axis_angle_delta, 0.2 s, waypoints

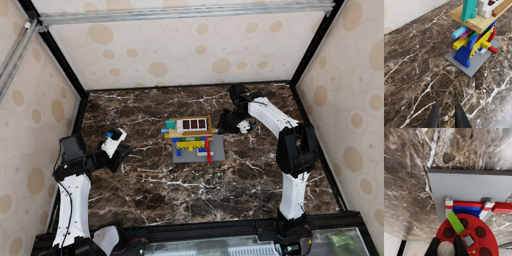R 398 -110 98, 5 45 -89, -100 2 -5, 15. L 278 253 201, 57 -63 -53, -74 -67 0, 19. Camera -113 46 927, 54 -4 -84, -7 -100 0

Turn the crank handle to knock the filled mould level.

right position: 0.9 -0.8 -1.7; rotation: -0.95 0.00 -0.31 2.0; gripper: 1.3
left position: 0.0 0.0 0.0; gripper: 1.9
